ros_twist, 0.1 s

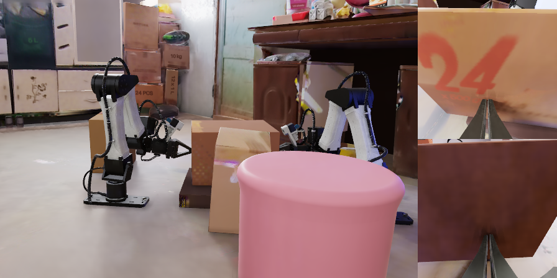R 287 -104 120, -13 99 -3, 99 13 -3, 4. L 240 200 126, 23 -96 -14, -97 -24 3, 3. Camera -1049 4 439, 98 10 -20, 10 -99 2

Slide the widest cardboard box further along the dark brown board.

right_twist: {linear: {x: -0.046, y: 0.002, z: 0.020}, angular: {x: -0.01, y: -0.08, z: 0.03}}
right_gripper: {position: 0.003}
left_twist: {linear: {x: -0.065, y: -0.012, z: 0.028}, angular: {x: -0.02, y: -0.05, z: -0.16}}
left_gripper: {position: 0.005}
